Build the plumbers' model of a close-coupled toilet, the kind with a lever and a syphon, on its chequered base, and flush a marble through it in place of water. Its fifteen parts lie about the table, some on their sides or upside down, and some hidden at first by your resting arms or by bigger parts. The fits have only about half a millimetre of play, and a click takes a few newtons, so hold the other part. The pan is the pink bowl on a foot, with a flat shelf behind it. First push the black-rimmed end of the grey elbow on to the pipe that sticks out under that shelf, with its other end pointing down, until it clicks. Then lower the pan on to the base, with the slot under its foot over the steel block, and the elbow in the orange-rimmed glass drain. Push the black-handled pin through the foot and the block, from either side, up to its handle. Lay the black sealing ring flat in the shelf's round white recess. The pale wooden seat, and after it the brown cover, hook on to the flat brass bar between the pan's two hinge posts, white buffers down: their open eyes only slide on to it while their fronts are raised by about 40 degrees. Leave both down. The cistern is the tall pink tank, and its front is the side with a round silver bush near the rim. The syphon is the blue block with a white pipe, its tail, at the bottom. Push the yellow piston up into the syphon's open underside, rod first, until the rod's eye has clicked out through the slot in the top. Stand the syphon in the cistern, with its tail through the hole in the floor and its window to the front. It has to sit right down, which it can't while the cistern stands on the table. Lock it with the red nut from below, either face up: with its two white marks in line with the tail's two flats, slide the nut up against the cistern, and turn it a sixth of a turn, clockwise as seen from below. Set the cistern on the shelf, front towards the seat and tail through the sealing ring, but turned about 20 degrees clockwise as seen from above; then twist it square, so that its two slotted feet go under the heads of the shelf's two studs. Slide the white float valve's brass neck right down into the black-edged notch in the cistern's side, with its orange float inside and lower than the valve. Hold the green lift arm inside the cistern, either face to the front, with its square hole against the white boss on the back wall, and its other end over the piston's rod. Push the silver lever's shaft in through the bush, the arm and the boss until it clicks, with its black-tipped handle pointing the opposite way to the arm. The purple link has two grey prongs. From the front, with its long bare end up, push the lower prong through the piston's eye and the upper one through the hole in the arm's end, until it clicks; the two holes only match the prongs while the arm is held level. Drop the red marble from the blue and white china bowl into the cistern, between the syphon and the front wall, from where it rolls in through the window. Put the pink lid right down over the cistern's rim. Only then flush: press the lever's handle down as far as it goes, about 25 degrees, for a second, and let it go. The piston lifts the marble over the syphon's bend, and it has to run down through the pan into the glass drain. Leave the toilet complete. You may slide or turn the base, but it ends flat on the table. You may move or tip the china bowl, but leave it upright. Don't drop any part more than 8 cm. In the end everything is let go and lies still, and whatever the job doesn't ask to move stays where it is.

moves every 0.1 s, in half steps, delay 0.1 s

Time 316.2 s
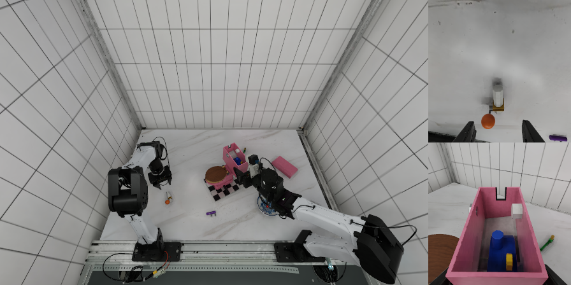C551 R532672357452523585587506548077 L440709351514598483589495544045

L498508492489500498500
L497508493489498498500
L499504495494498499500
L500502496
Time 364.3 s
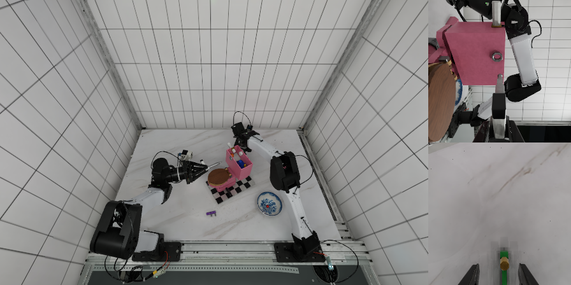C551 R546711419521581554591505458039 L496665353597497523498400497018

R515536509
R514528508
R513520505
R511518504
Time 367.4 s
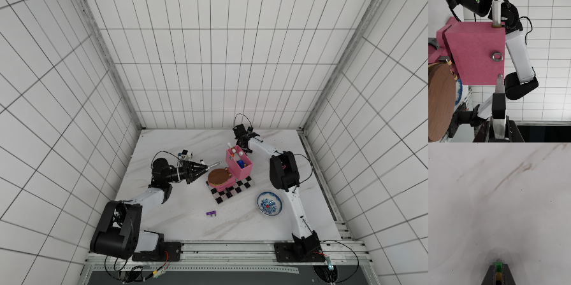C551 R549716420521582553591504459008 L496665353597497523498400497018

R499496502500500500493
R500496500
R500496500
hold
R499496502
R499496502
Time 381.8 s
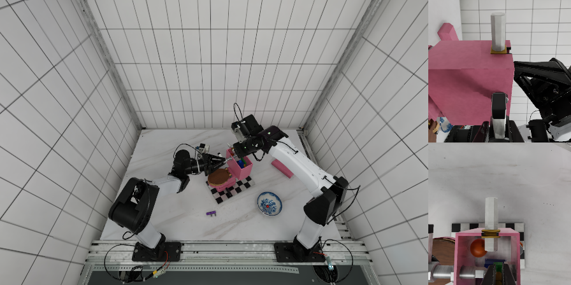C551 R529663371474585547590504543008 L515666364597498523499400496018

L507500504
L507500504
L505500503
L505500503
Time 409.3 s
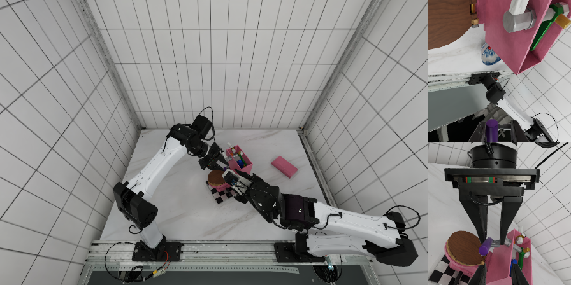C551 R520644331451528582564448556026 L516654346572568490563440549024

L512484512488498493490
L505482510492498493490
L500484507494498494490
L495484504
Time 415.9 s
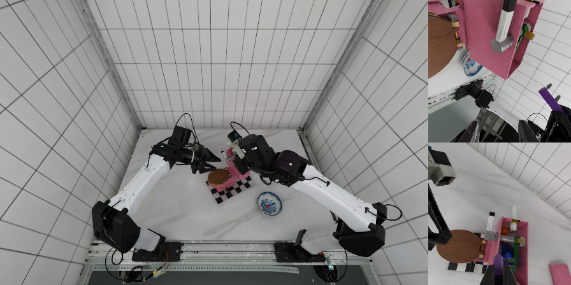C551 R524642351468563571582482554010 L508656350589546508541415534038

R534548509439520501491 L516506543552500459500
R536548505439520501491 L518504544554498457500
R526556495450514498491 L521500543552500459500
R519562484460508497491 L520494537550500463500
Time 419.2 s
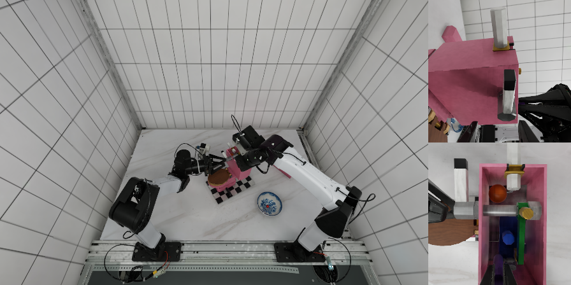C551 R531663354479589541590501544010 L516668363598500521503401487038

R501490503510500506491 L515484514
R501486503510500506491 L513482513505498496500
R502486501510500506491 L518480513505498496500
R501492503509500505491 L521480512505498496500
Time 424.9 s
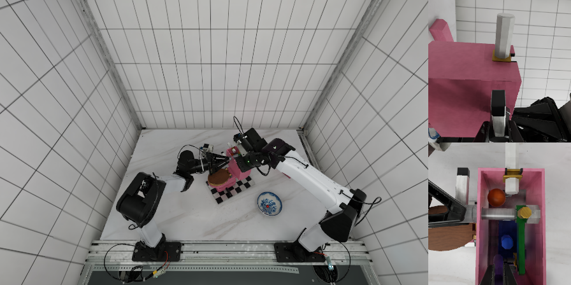C551 R531664355477586545590502543010 L520666365597494523493400501017

R506502501
R504502500
R504502500
R506502501
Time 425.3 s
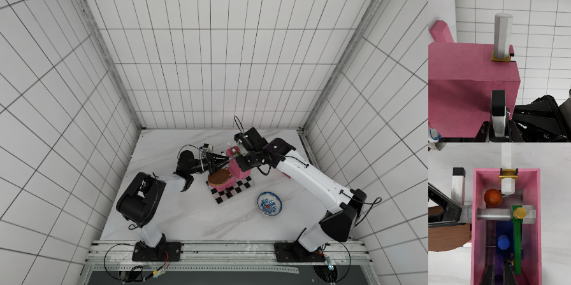C551 R532664355477586545590501543010 L520666366597494523494400500017

R506502501
R507502500
R505502499
R505502499
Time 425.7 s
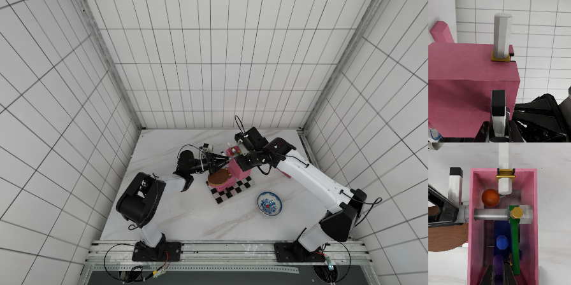C551 R532664356477586545590501543010 L520666366597494523494400500017

R505502499
R504502498
R504502498
R502502497
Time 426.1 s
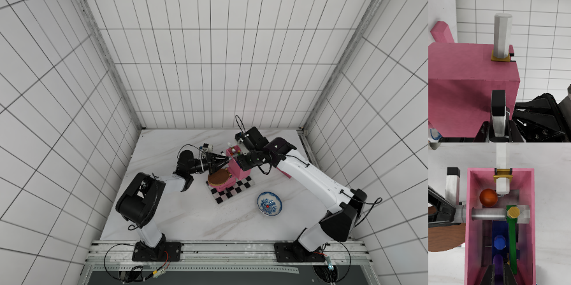C551 R533664356477586545590501543010 L519666366597494523494400500017

R500502496
R500502496
R500502496
hold
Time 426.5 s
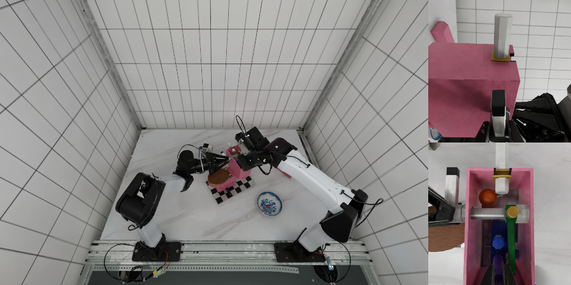C551 R533664356477586546590501543010 L519666366597494523494400500017

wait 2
R503502499
R506502501
R508502502
R510502503
R510502503
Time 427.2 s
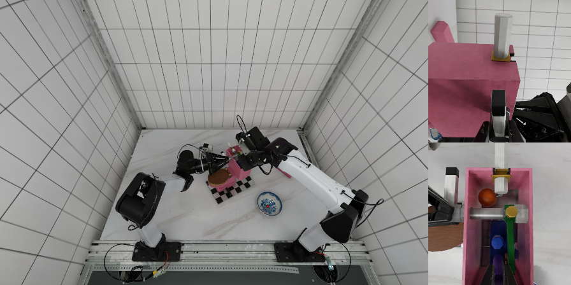C551 R533664356477586545590502543010 L519666366597494523494400500018

R510502503
R511502502
R511500502
R510500503
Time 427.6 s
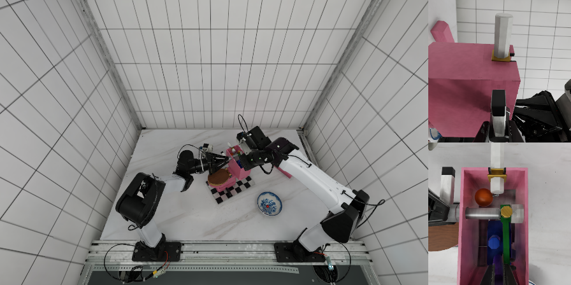C551 R534664357476586545590502544010 L519666366597494523494400500018

R511500504
R511500504
R511502504
R511502504
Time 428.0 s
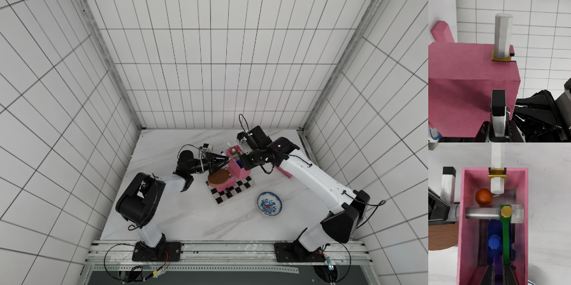C551 R534664357475586544590503544010 L519667366597494523494400500018

R511502504
R511500504
R511502504
R511500504
R510502503
R510500503
R510502503
R510502503
R510500503
R510500503
R508500502
R508502502
R508500502
R508500502
R508500502
R500500500500500500491
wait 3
R494500499
R489500496
R490500497
R490500497
R490500497
R490500497
R490500497
R490500497
R490500497
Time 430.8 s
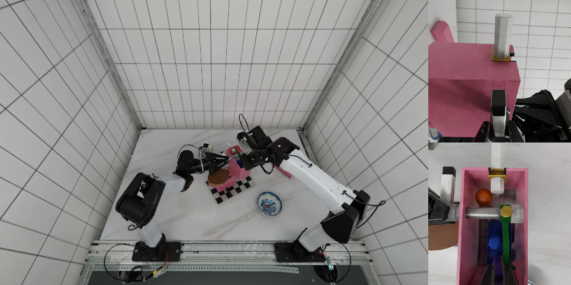C551 R534664357475586545590502544010 L519666366597494523494400500018

R492500498
R492500498
R492500498
R492500498
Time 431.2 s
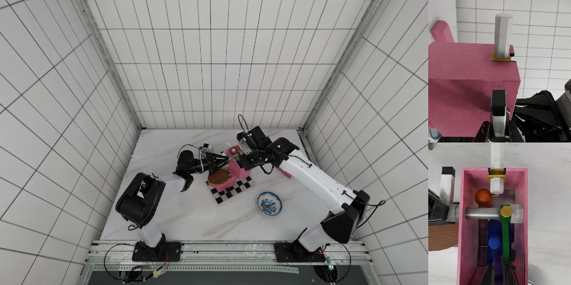C551 R534664357476586545590502544010 L519666366597494523494400500018

R492500498
R492500498
R492500498
R494500499
R494500499
R494500499
R494500499
R496500500
R496500500
R496500500
R494500499
R496500500
R496500500
R496500500
R496500500
R496500500
R497500501499498502514
R497498501499498502506
hold
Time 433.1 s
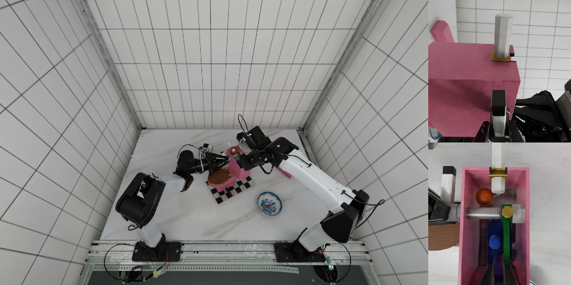C551 R534664357476586544590502544015 L519666366597494523494400500018

hold
hold
hold
hold
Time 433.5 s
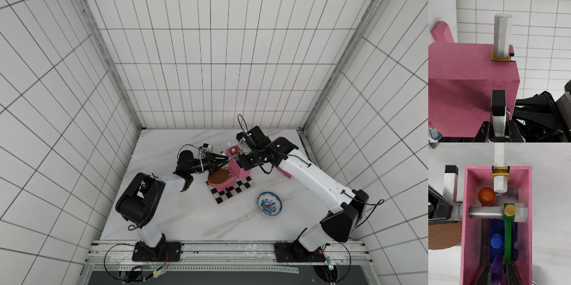C551 R534664356475586544590503544016 L519666366597494523494400500018

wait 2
R500490500
R500478500
R502458497
R505446491
R511438486
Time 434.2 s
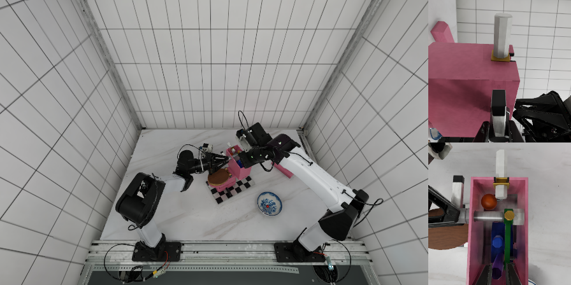C551 R533659357474585545589504545016 L519666366597494523494400500018

R514438480
R514466480496500495500
R513494482492500493500
R509516485492500493500
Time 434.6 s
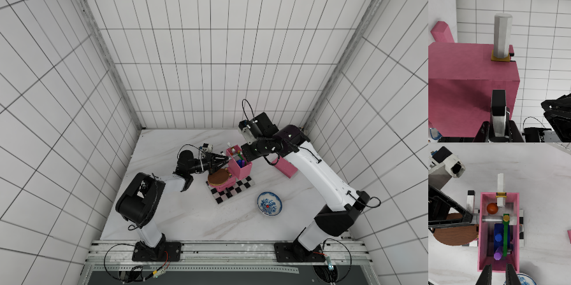C551 R534648357473584547589504545016 L519666366597494523494400500018

R505512491494500494500
R502508497
R502506497
R501504498
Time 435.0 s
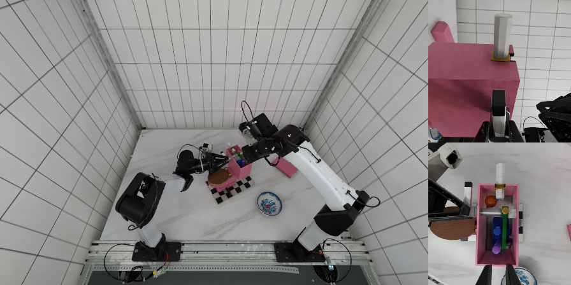C551 R535649355475586544589503545016 L519666366597494523494400500018

hold
hold
L501500498500500500530
L500500500500500500530
L500500500500500500524
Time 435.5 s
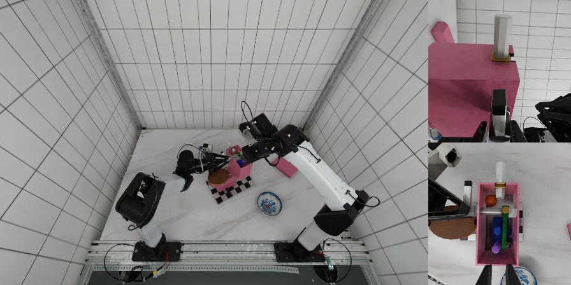C551 R535649355475586544589503545016 L519666366597494524494400500033

hold
L485496493
L475492492
L465490488
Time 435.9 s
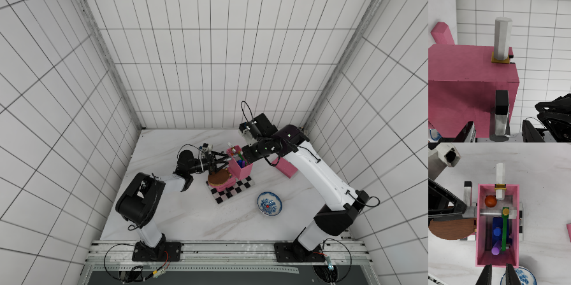C551 R535649355475586544590503544016 L519666366597494524494400500046

L471498490
L478506487495506504500
L481512484493506503500
L479512485493506503500
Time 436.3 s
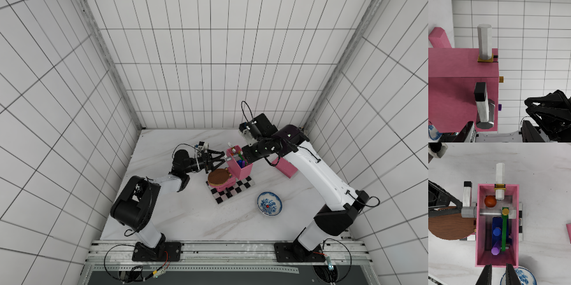C551 R535649355475586544590503544016 L514663366596493526493400497046

L479510485493504503500
L480508486493504503500
L479508485493504503500
L483512485493506503500
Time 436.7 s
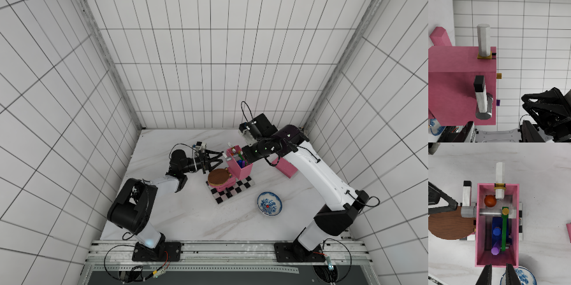C551 R535650355475586544590503544016 L512662365596493526493400497046

L488514488493506503500
L495518490493506503500
L496518491493504503500
L496516491493504503500
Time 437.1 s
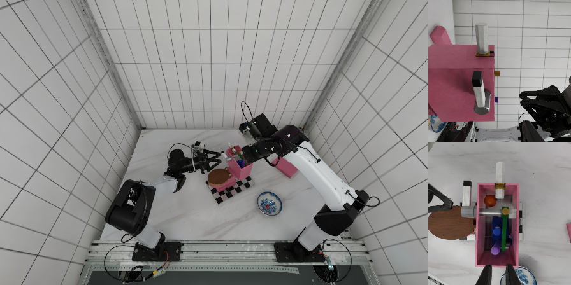C551 R535650355475586544590503544016 L510661365597493525493400497046

L495516492493504503500
L497512493495504501500
L498506496
L499504497
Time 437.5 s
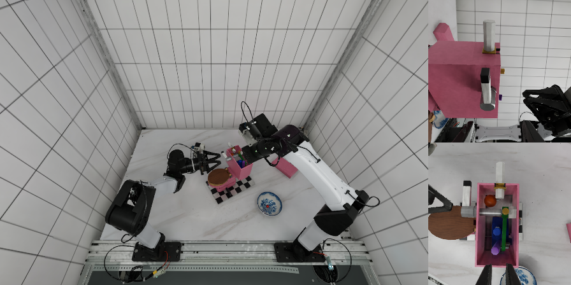C551 R535650355475586544590503544016 L510663364597494524494400500046

hold
hold
hold
hold
R517516483495512501510
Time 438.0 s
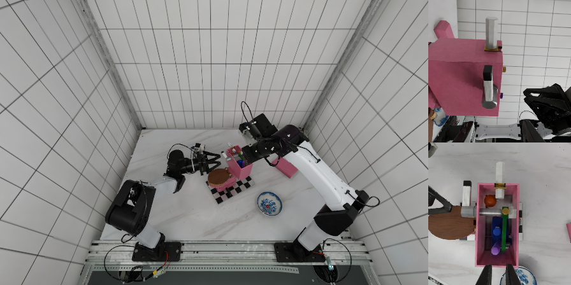C551 R535650355475586544590503544016 L510663363597495523494400501046

R535534465488524500510
R539534463487528502506
R544524461488534504500
R548524459487540506500
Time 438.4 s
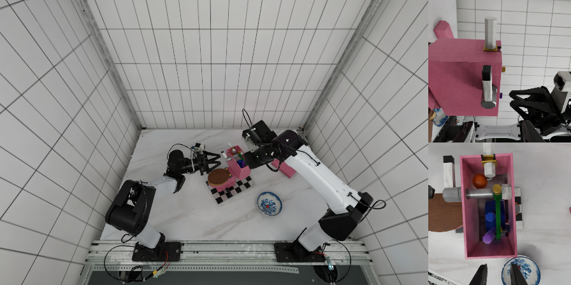C551 R539656351481590539593504536024 L510663363597494523494400501046

R546524462488536504500
R549530462486540503500
R551536458485542502500
R546534462486538503500
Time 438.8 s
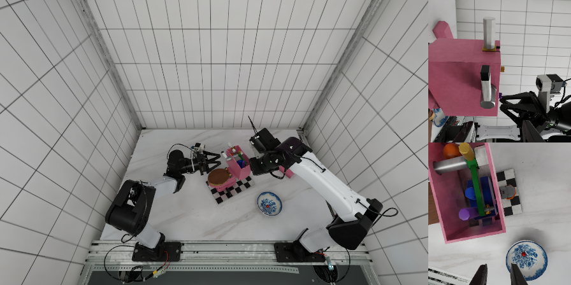C551 R545662345486593535598507521024 L510663363597494523494400500046

R550538463485540502500
R552544464482544503500
R544536470485536502500
R539544470485538502500
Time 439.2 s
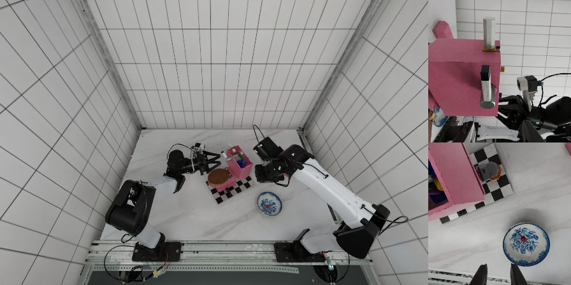C551 R552670339493595529600507502024 L510663363597494523494400500046

R537550469484542504500
R531542472485536505500
R529546478483538506500
R528552480484542507500
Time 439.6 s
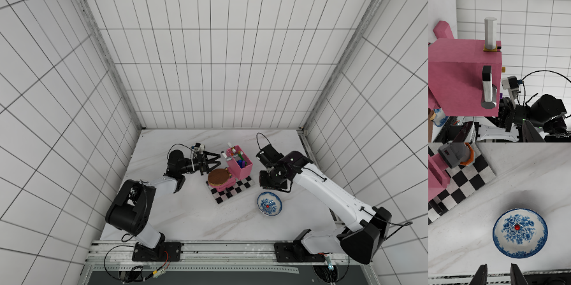C551 R557678335499598521599505484024 L510663364597494523494400500046

R525546482485536505500
R524552479484538504500
R523554481484540507500
R522548483485534505500
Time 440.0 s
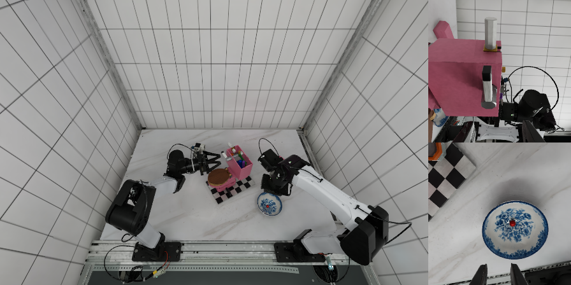C551 R561687333501599513594503467024 L510663364597494523494400500046

R519550484486532503500
R513546489490528505500
R514554488488526504500
R513542489489522503500
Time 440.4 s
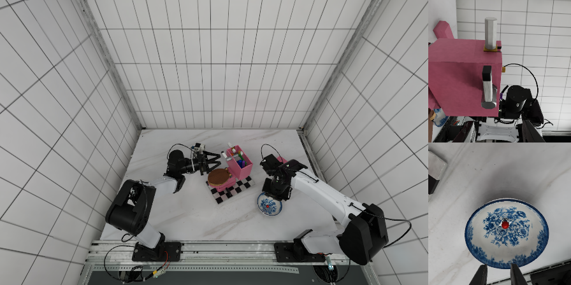C551 R565696331502600506588501453024 L510663364597494523494400500046

R505534496493514503500
R501532498495510501500
R500532496495508501500
R501528494495506501500
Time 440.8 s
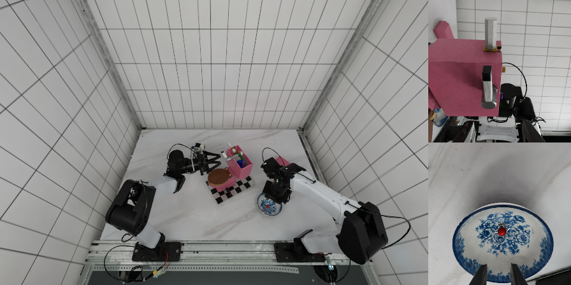C551 R566702330501600505585501448024 L510663364597494523494400500046

R503524495495506501500
R503522495496504500500
R503522495494504499500
R504522493494504499500
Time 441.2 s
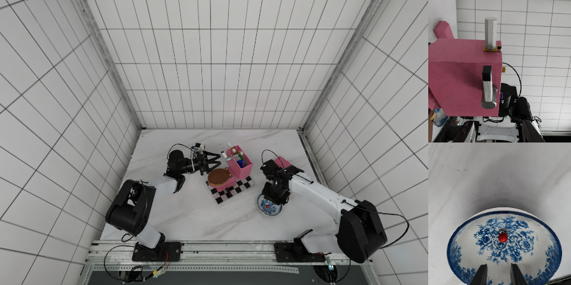C551 R566705331501600505585502447024 L510663364597494523494400500046

R504518493494504499500
R504512493494504499500
R504506493494504499500
R505506491494504499500
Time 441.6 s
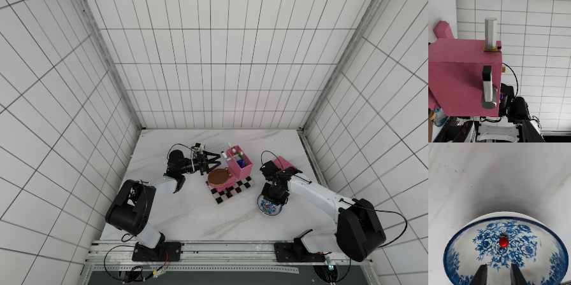C551 R566707331500600505585502447024 L510663364597494523494400500046

R506504490492504498500
R506504490492504498500
R506504490494504499500
R504502493
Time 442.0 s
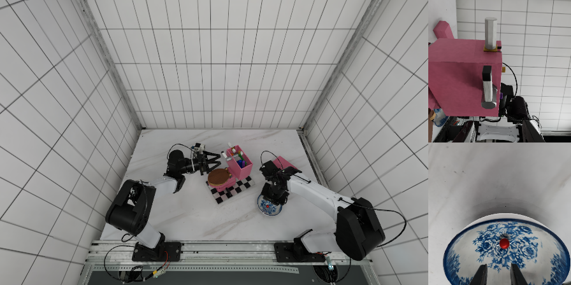C551 R566708331501600505584502447024 L510663364597494523494400500046

R502500492
R502500492
R501500494
R502500497
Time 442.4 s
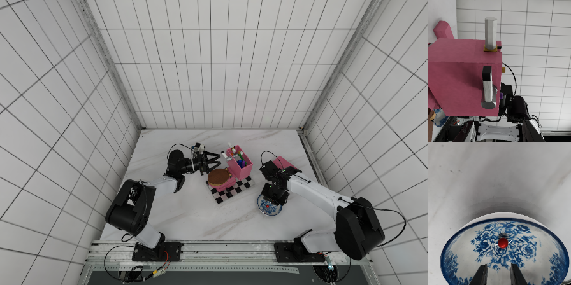C551 R566708331501600504584501445024 L510663364597494523494400500046

hold
hold
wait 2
R499516497
R498532496500498500500
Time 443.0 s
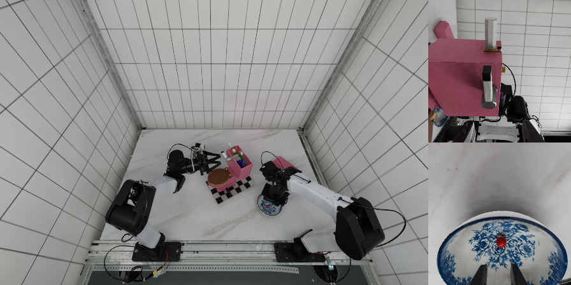C551 R566708330501600503584501445024 L510663364597494523494400500046

R497534498
R493530508
R490528513
R490526513
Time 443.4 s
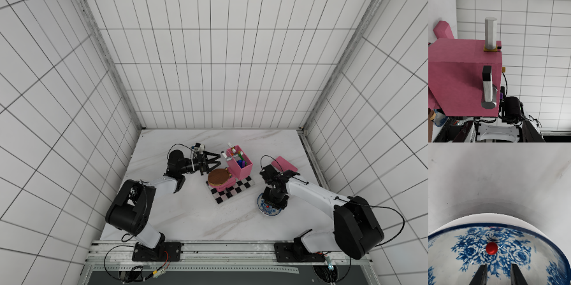C551 R567713328502600500584498445024 L510663364597494523494400500046

R491524511
R491518511
R490518513
R491518511
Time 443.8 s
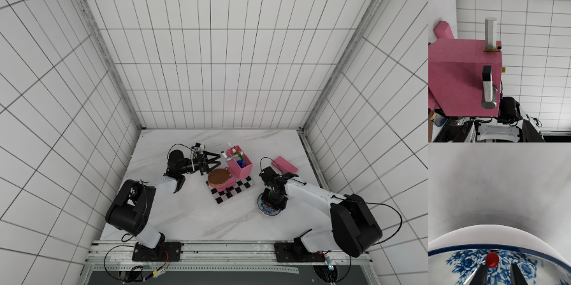C551 R567716328502600501584499445024 L510663364597494523494400500046

R491520511
R492514509
R493510508
R495508504
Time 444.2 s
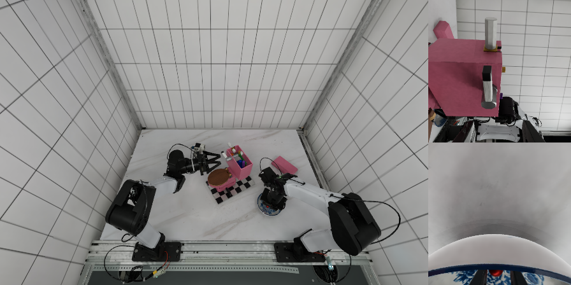C551 R567718329501600503584501445024 L510663364597494523494400500046

R496508502
R496508502
R497508501
R498506499
